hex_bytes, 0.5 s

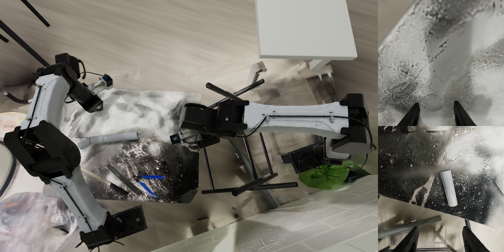R 31 657 128, -26 97 4, -30 -12 95, 58. L -381 736 263, 0 100 -2, 70 -1 -71, 45. Camera 749, 0 97 23, 100 0 0

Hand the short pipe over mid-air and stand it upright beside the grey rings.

9318AB90D8667D66E0772800800800800800800873
